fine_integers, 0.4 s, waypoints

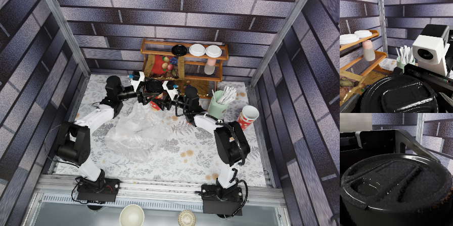R 399 45 268, 33 95 -2, 95 -33 -1, 78. L 402 58 316, 33 -94 0, -94 -33 0, 90. Camera -161 -34 1002, 53 1 -85, 6 -100 2
39945,4485,26791,-14744,-10382,-14262,7786,40179,5783,31617,14578,-10278,14545,8975

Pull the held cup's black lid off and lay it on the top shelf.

39472,3784,20915,-16443,-10019,-12506,7574,39234,7036,38739,12440,-11219,16993,8648
